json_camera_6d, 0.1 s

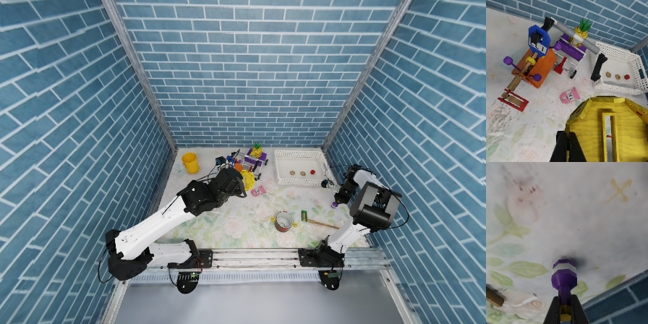R 529 220 878, 3 68 73, 68 -55 49, 12. L -37 83 659, 25 -16 95, 93 -22 -28, 4. Camera 864, 1 -65 -76
{"right": {"position": [0.529, 0.220, 0.878], "rotation": [-0.730, -0.485, 0.482, 0.683, -0.546, 0.485], "gripper": 0.012}, "left": {"position": [-0.037, 0.083, 0.659], "rotation": [-0.257, -0.962, -0.093, 0.933, -0.221, -0.285], "gripper": 0.004}}

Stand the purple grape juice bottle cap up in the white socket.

{"right": {"position": [0.512, 0.189, 0.835], "rotation": [-0.750, -0.475, 0.461, 0.661, -0.567, 0.491], "gripper": 0.000}, "left": {"position": [-0.037, 0.083, 0.660], "rotation": [-0.255, -0.963, -0.091, 0.933, -0.220, -0.286], "gripper": 0.000}}
